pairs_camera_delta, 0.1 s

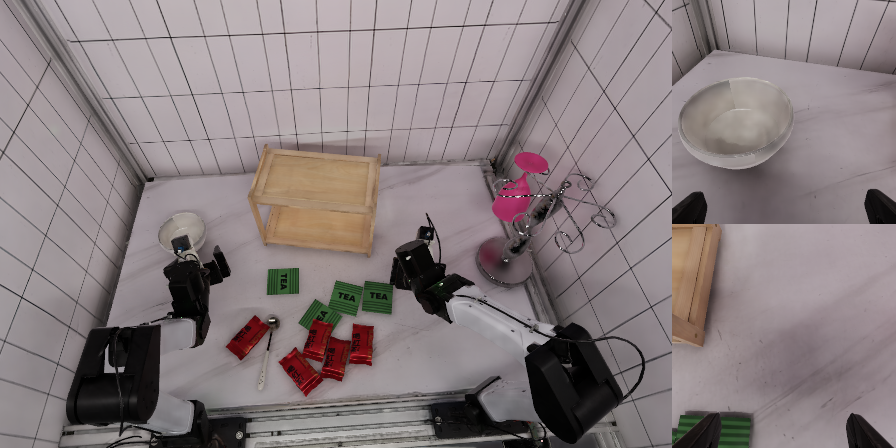R 192 109 950, 4 -14 99, 99 13 -2, 74. L -345 79 967, -23 -55 80, 96 -27 9, 92. Camera 948, -1 -56 -83

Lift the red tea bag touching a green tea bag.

R: position x=-55 y=+43 z=-23 rotation rx=-15.6 ry=+3.6 rz=+5.5 grip=-1
